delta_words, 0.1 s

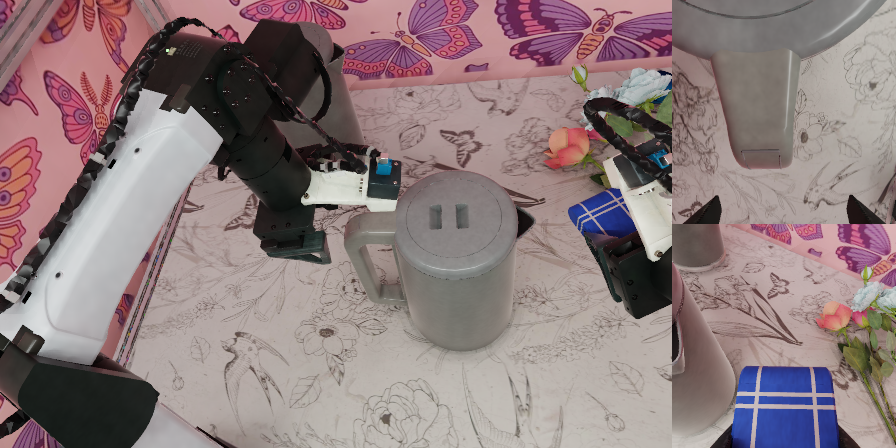R 176 479 263, -24 56 79, 94 -9 34, 51. L -123 462 295, 19 98 -2, -11 0 -99, 70. Camera 700, -20 82 54, 97 23 0

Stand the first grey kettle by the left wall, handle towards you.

R right 0 tipaway 0 close 41 L right 20 down 4 away 10 tipaway 1 ccw 3 tipright 1 open 1
